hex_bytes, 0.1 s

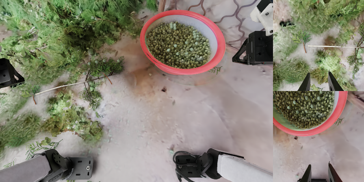R 289 291 228, -2 92 39, 100 1 2, 28. L -389 383 206, -7 95 31, 94 -4 33, 29. Camera 564, 1 91 41, 100 -1 0

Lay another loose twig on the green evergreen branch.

800800800800800800B0D7EF7A789A8247DA79AB2F
